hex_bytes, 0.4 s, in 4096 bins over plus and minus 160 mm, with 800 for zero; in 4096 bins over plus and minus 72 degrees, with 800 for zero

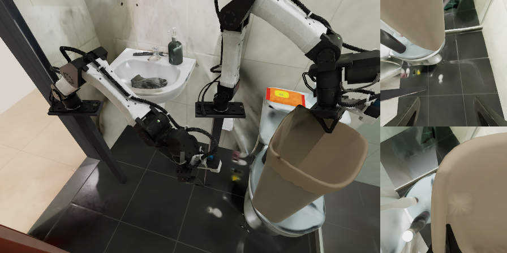R 425 456 365, 31 86 -40, -73 -5 -68, 5. L 46 587 280, 65 75 -16, -34 10 -94, 73. Camera 600, 0 77 63, 100 0 0

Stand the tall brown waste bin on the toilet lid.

8735448EF8F580263DFFF7FF7F980080080080037B
